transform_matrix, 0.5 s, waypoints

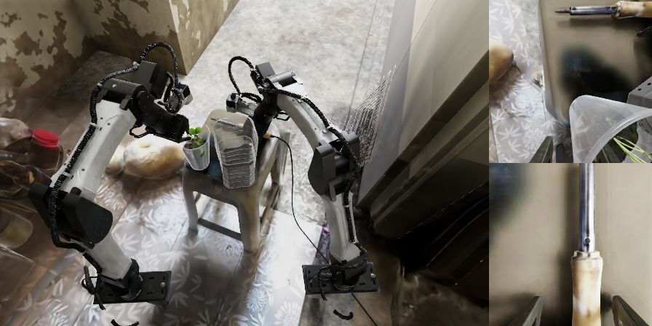R 431 -59 498, 11 39 -91, 92 -39 -5, 61. L 355 134 590, 26 -32 -91, -48 -86 17, 37. Camera -128 -29 1219, 52 -1 -85, -4 -100 -1
right matrix: 0.377 0.920 0.111 0.431 0.834 -0.389 0.391 -0.059 0.402 -0.055 -0.914 0.498; gripper: 0.061
left matrix: 0.840 -0.477 0.258 0.355 -0.390 -0.863 -0.322 0.134 0.376 0.170 -0.911 0.590; gripper: 0.037

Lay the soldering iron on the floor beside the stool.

right matrix: 0.366 0.918 0.153 0.438 0.827 -0.397 0.398 -0.062 0.426 -0.019 -0.904 0.495; gripper: 0.060
left matrix: 0.801 -0.485 0.350 0.363 -0.370 -0.862 -0.347 0.131 0.470 0.148 -0.870 0.596; gripper: 0.036
